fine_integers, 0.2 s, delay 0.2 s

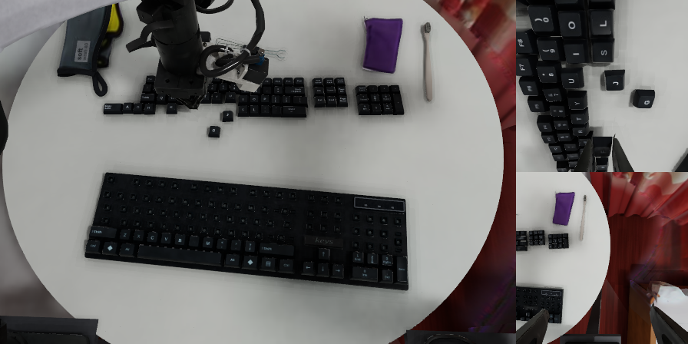R 280 -354 295, 45 2 -89, -1 -100 -3, 92. L 376 108 40, -1 2 -100, -100 1 1, 16. Camera 26 -13 535, 42 3 -91, 3 -100 -2
27986,-35390,29539,-30298,204,-7288,9180,37615,10799,3981,-22074,22294,322,1647

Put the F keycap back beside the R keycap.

27980,-35381,29566,-30297,193,-7302,9180,37521,10768,3388,-22100,22340,281,1336
